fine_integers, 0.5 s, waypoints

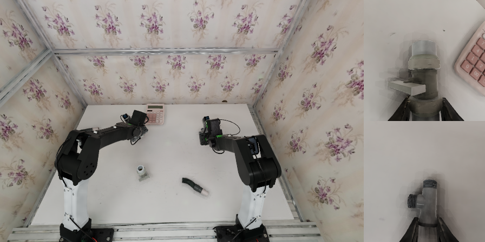R 472 -208 24, 64 12 -75, 19 -98 0, 25. L 505 174 27, 58 14 -80, 56 -78 27, 40. Camera -57 -60 791, 64 -2 -77, -2 -100 1
47152,-20813,2353,-28717,-2730,-10743,2467,50541,17423,2699,27316,10100,9582,3965

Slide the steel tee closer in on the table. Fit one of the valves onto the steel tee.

46010,-18457,4957,-27358,-4920,-11232,0,50605,15642,5945,28861,3341,10351,0
